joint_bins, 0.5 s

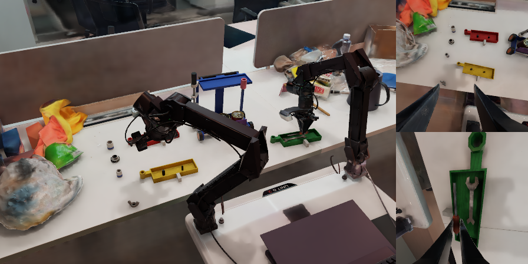R joints 7 101 69 -73 -9 -75, 244 -252 52, -30 12 -95, 94 -15 -32, 12. L joints 38 53 63 -67 17 23, 209 399 226, 57 9 -82, 17 -99 1, 62. Camera -663 619 930, 73 -32 -60, -40 -92 0

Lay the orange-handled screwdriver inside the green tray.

128 128 128 128 128 128 0 128 128 128 128 128 128 180
